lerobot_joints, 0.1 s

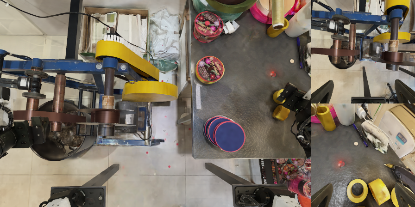R joints -6 78 51 -15 19 10, 375 -445 118, 66 -39 -64, -45 -89 8, 93. L joints 13 78 97 -85 7 10, 272 395 253, 43 -2 -90, 3 -100 3, 94. Camera 233 53 843, 14 0 -99, -1 -100 0
{"right_j1.pos": -6.3, "right_j2.pos": 78.1, "right_j3.pos": 50.6, "right_j4.pos": -14.8, "right_j5.pos": 18.6, "right_j6.pos": 10.4, "right_grip.pos": 99, "left_j1.pos": 13.3, "left_j2.pos": 77.6, "left_j3.pos": 97.0, "left_j4.pos": -84.6, "left_j5.pos": 6.7, "left_j6.pos": 10.2, "left_grip.pos": 100}

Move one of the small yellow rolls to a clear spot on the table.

{"right_j1.pos": -8.3, "right_j2.pos": 83.7, "right_j3.pos": 57.3, "right_j4.pos": -29.0, "right_j5.pos": 10.6, "right_j6.pos": -0.4, "right_grip.pos": 100, "left_j1.pos": 13.3, "left_j2.pos": 77.6, "left_j3.pos": 97.0, "left_j4.pos": -84.6, "left_j5.pos": 6.7, "left_j6.pos": 10.2, "left_grip.pos": 100}
